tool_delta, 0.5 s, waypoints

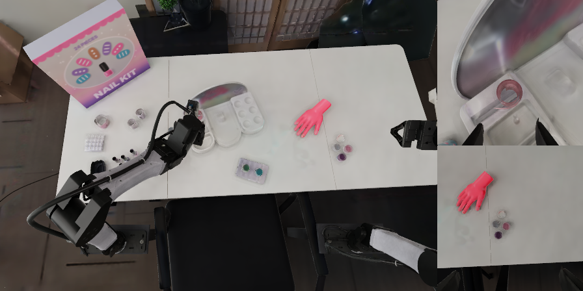R 489 596 227, -2 88 48, 100 2 -1, 92. L -92 814 345, 18 66 73, 97 1 -25, 45. Camera 898, -1 95 31, 100 1 0

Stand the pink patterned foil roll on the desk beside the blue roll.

R500500500 L514499537497500502501
